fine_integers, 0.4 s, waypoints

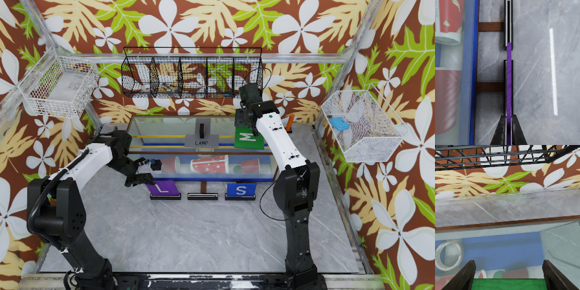R 549 -186 236, 64 -6 -76, -10 -99 0, 73. L 330 193 131, -1 -53 -85, -100 2 0, 4. Camera -118 -54 895, 63 0 -77, -1 -100 0
54930,-18612,23640,29172,-1485,10663,7324,33031,19333,13069,18809,-19206,5482,375

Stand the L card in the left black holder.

54932,-18611,23639,29171,-1485,10665,7358,32972,19488,12689,18850,-19161,5309,0
